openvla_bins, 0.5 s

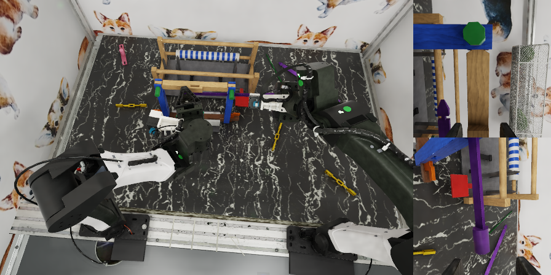R 193 -116 693, -25 -34 90, 5 -94 -34, 45. L -60 -122 692, -22 -88 42, 0 -42 -91, 34. Camera 801, 1 -40 -92

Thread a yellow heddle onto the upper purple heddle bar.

128 128 128 129 128 128 130 132 147 119 130 127 127 98
